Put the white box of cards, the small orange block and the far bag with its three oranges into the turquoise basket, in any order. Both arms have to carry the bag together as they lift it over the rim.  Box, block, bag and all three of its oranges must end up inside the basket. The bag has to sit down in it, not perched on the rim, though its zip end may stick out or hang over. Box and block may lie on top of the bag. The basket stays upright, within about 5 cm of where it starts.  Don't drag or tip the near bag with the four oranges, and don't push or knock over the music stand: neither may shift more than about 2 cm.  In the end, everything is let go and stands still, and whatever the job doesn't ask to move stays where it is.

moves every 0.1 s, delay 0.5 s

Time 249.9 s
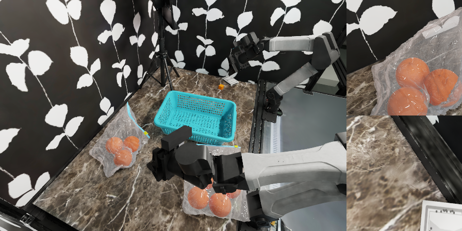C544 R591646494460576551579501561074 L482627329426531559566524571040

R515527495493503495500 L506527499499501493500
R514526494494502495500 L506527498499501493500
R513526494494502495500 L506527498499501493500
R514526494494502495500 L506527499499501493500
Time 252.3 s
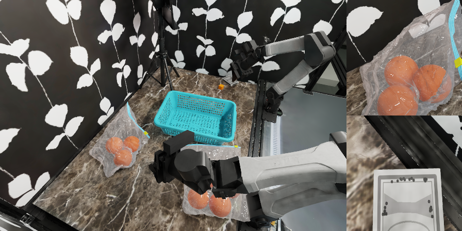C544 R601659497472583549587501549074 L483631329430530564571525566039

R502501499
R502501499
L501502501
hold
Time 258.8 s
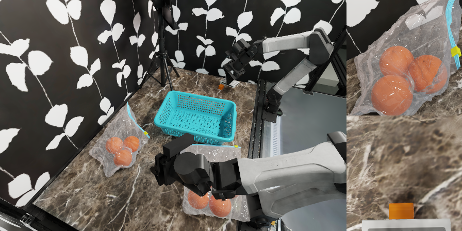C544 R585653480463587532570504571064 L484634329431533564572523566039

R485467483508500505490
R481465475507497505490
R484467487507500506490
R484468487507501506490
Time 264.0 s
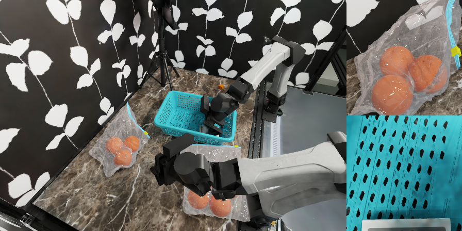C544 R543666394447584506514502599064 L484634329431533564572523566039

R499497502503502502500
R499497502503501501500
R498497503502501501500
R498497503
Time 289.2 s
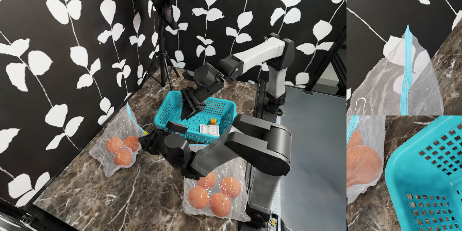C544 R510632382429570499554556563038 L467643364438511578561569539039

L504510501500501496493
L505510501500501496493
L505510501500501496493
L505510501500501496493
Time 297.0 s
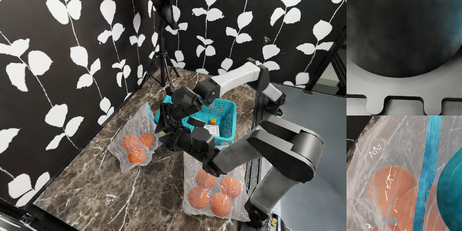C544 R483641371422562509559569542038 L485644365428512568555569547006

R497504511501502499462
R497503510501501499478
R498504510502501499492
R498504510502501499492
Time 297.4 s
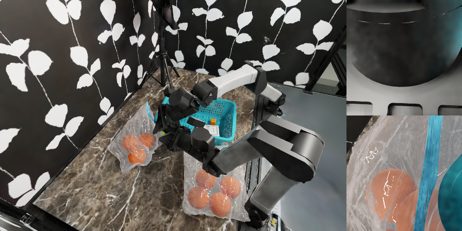C544 R481643371422562509560569541038 L485644365428512568555569547006

R498504510502501499492
R498504510
R498504510
R498504510
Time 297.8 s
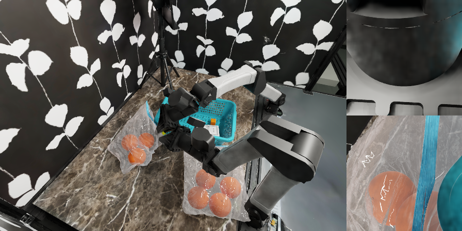C544 R480643372422562510560569540008 L485644365428512568555569547006

R498504510
R498504509
R498504509
R498504509
R498504509
R498504509
R498504509
R498504509
R498504509
R498504508
R498504509
R498489499501495501492 L499487496501495502494
R498474490501489504492 L499474492501489504494
R499457491501488507492 L499458491501487507494
R500445496500490510493 L500445495502488510494
R502434504500493512493 L501435503502490513494
R503420511499495514493 L501420510504492517494
R503426514498498513493 L498427511505495517494
R506426520497496512493 L501428517505494516494
R510432524497493510493 L506434523503491513494
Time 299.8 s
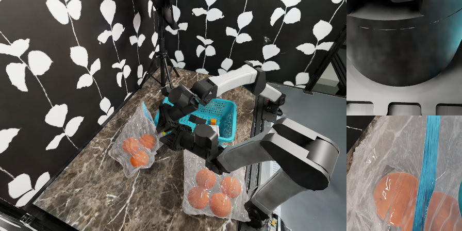C544 R481641368421562502555569546007 L486641362422515561552570549006

R514438530497489508493 L510439529502488511494
R516439533497487508493 L511440533503486510494
R514449529498490506493 L508451528503488508494
R518460528498490505493 L513461526502488506494
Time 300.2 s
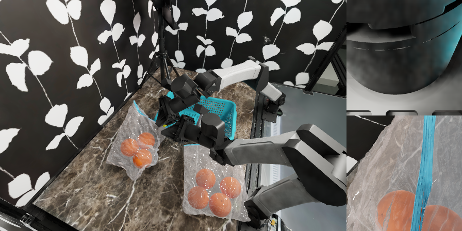C544 R481629369417556496547573551007 L487629364417510555543574552006

R523466527498490504493 L518468527501487504494
R522470525499492503493 L517471524501489504494
R526467526499493504493 L520469524503491504494
R531468526499495504493 L526470524503491503494
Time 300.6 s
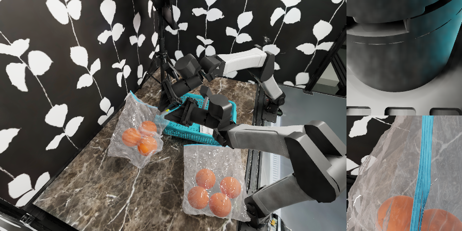C544 R484617377416553486539575553007 L491617373411504546532577555006

R533471528499496503493 L528472526503492502494
R535473528499496503493 L530475525504492501494
R538476526499497503493 L532478524504493500494
R541479527500497502493 L535481525504493499494
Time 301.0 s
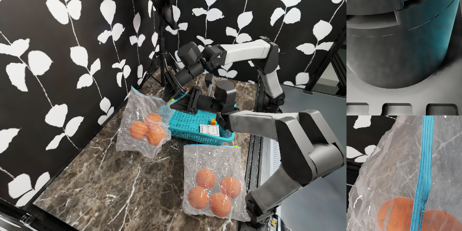C544 R489614385419554477534576556007 L497613381408504538526578557006

R541479527500498502493 L536482525505493499494
R542480526500498502493 L536482524506493499494
R541482525500498502493 L536484523506494499494
R542483525500498502493 L536485523506494499494
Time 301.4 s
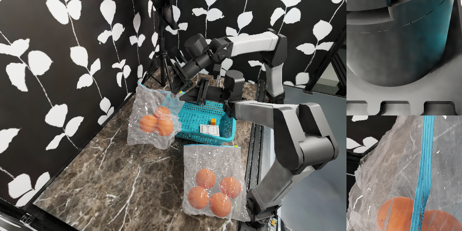C544 R498611393422556472533575557007 L506610390406504534524579556006

R542484525500498502493 L537486523506493499494
R541484525 L536487523506493499494
R542486525500498502493 L536489523508493499494
R542487525501498502493 L537491523509493499494
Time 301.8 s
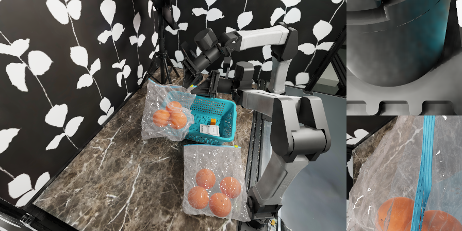C544 R510610402424558470534574557007 L518609398405507532525579556006

R538488523501498502493 L534492521510493499494
R534499520503498503493 L529503519513492499494
R531510520504499503493 L526514519516492499494
R522508517505500503493 L517513515516493500494
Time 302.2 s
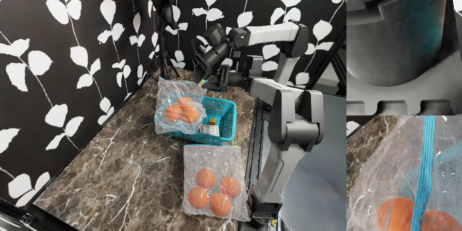C544 R522610409427560468536574557007 L529608406405511530526580555006

R514515514506501503493 L509520513518494500494
R509519510507501503493 L504525508516495500494
R509523508507501503493 L504528506511497500495
R509526507507501501493 L504531505508498500495
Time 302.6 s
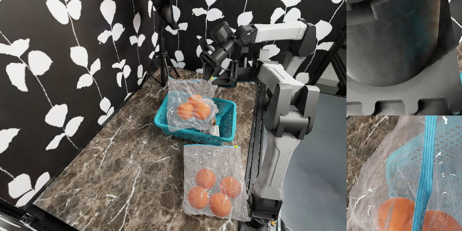C544 R533611415430562464536574557007 L541610412405516527528580552006

R509524507506501501493 L503529503506498500495
R507520506506501502493 L502525502504498501495
R506517506506501502493 L500522502503498501495
R506513505506501502493 L500519502
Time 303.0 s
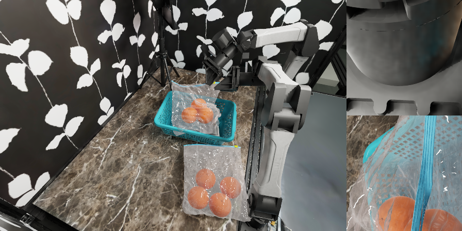C544 R536620417432564465536571560007 L544618415404516524528573563006

R505511505505502502493 L500516501
R504509505505502502493 L500514501
R503508505505502502493 L499513501
R503508505505502502493 L499513501
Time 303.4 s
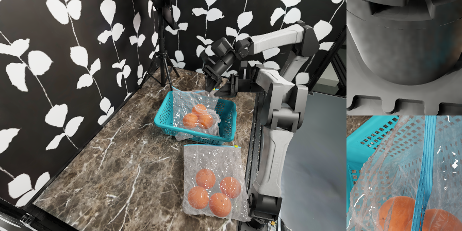C544 R537629418433566466537569562007 L545627415404516523528568568006

R503508505504502502493 L499514501498500502495
R503509505504502502493 L499514501498500502495
R503507505504502502493 L499511500497500502495
R504505504503502501493 L499509500496500501495
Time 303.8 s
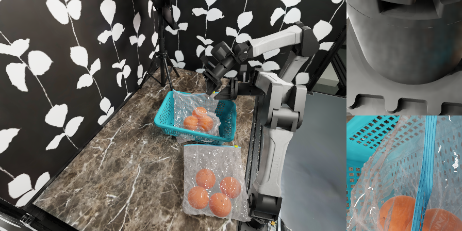C544 R538633418433566466537569563007 L546632415404516524528566569006

R504505505504503500493 L500508501496500501495
R504504505504503500493 L500508501496500500495
R504504505504503500493 L500508502497500500495
R504504506504503500493 L500507503
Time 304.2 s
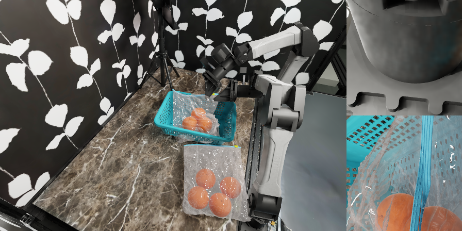C544 R538635418433566467536569564007 L546634415404515523527565571006

R504504506504503500493 L500507503
R503504506504503500493 L500507503
R503504506504503501493 L500507504
R503504506504503501493 L500507504
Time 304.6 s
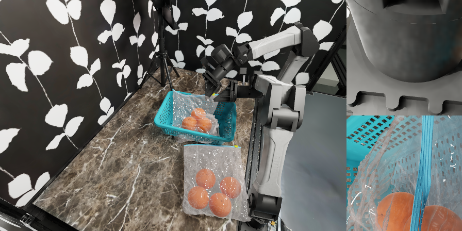C544 R538635418432565466535569564007 L546634415404514523527565571006

R504504507504503500493 L499507504
R504504507504503500493 L499507504
R503503507504503500493 L500507503
R503503507504503500493 L499507503497500500495
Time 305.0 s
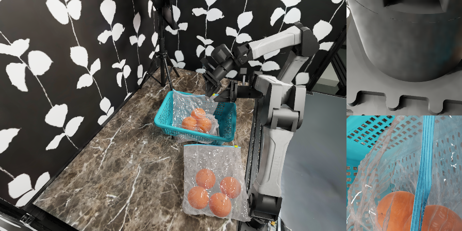C544 R538635417432566466535569564007 L546634415404514523527565571006

R503503507504503500493 L499507504
R503503507504503500534 L500507504497500500532
R503503507504503500534 L499506503497500500532
R504503505503503500528 L500506505498500500526
R506500497500500500507 L500505506
R505497493498498501500 L500505506
R504493491497497502500 L500505506
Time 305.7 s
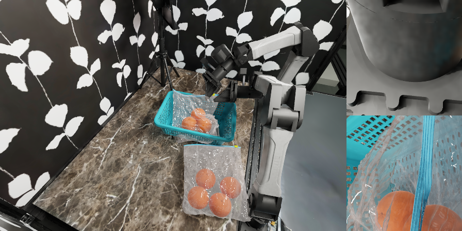C544 R538635418432566466535569564010 L546634415404514523527566570008

R504493490497497502500 L500505506
R504492490497497502500 L500505506
R504479503497497502500 L505490514500503500500
R504466515497496502500 L511475522500505500500
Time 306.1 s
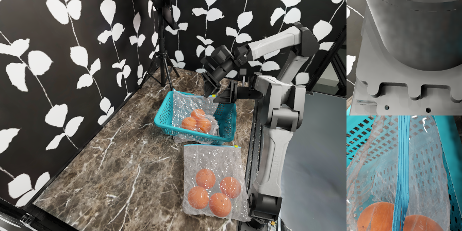C544 R538638422432568474539564565041 L546635414404515523526568568037

R498448522497496505512 L515460514498508500512
R490433521497494509512 L518449506499510500512
R489436516497493510518 L521447493499511500519
R489446512496492509511 L523447483498512500512
R491467505495492506514 L519462486498510499517
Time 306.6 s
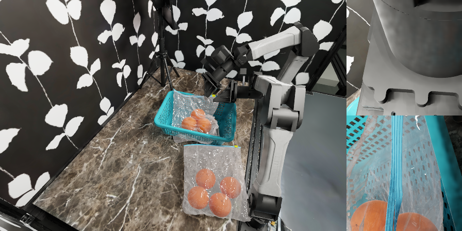C544 R540639424434571475543562565041 L546634415404515524527567569037

R492483499495492504507 L515479492498507499509
R494491494495492502505 L512493497498506499505
R495490493495493503500 L511498498498505499500
R494487495495494504500 L512495498499505498500
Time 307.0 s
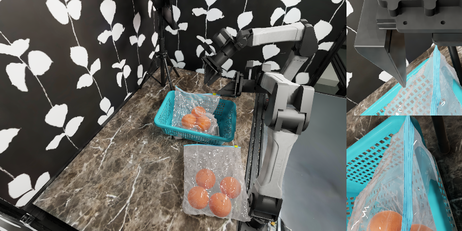C544 R539624436432570478544562565064 L551624416406514531532567567061

R493486496495494504500 L512490499502505498500
R493487494495494504500 L510489500503504497500
R494488490495494504500 L507488500503504497500
R495488488495494504500 L505488501503503497500
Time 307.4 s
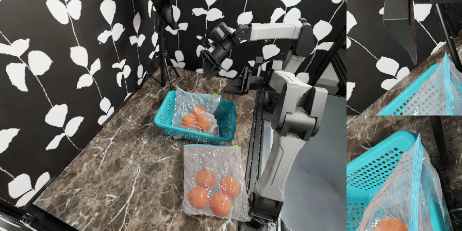C544 R538621440432570477542563565075 L555619413408513536535569564074

R495487488495495504500 L504488501503503497500
R495488488495495504500 L504488501503503497500
R495488488495495503500 L504488502503503497500
R495488488495495503500 L505488502503503497500
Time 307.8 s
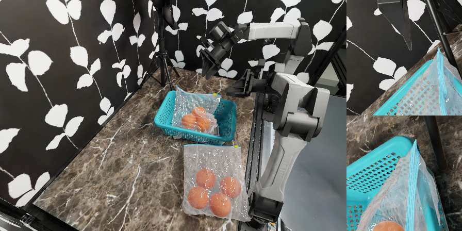C544 R537621442432570477542563566074 L557620412408513538536571561074

R495487488495495504500 L505488502503503497500
R495487488495495504500 L505488502503503497500
R495488488495495504500 L505488502503503497500
R495488488495495504500 L504488502503503497500
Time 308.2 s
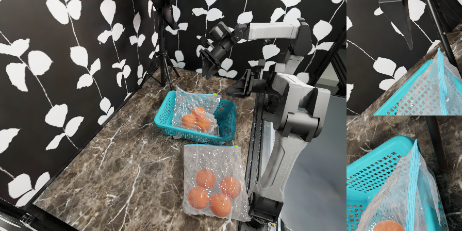C544 R537621442432569476541563566074 L557620412409513538536570561074

R496488488495495503500 L504488502503503497500
R496488488495495503500 L504490501502502498500
R495487488495495504500 L503493501
R495487488495495504500 L503494502
R495487488495495504500 L503494502
R495487488495495504500 L503494502
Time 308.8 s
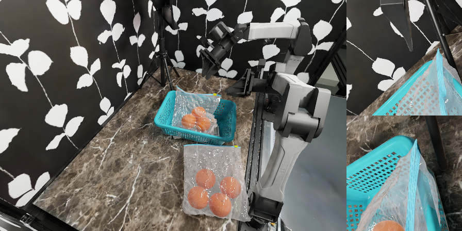C544 R537621442432569476541563566074 L557619412409514539537569562074

R495487488495495504500 L504494502
R496489490496496503500 L504494503
R497492492497497502500 L503494503
R498496495 L503494503502502498500
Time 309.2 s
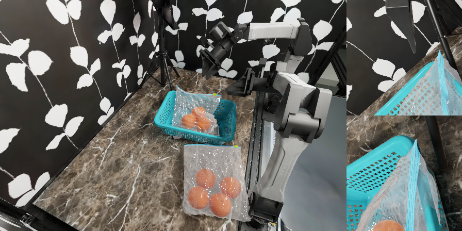C544 R537621442432569476541563566074 L557619412409514539537569562074

R499499497 L503494503502502498500
R499499497 L503494503502502498500
R499499497 L503494502
R499499498 L503494502
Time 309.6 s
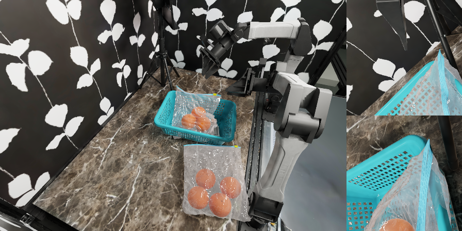C544 R536618441431567473538566565074 L557619411409514539537570562074

R499499498 L503494502
R499499498 L503495502
R499499498 L503494502
R499499497 L503495502
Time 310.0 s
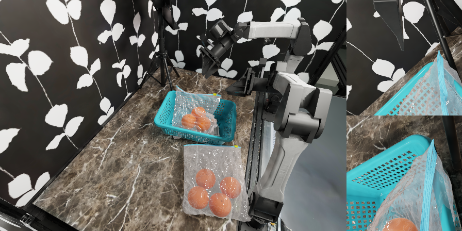C544 R536618441431567472537566565074 L557618412409514539537569562074

R499499498 L503494502
L503494502
L503494502
L503494502
L503495502
L503494501
L502495501
L501496501
L501497501
L501497501
L501496501
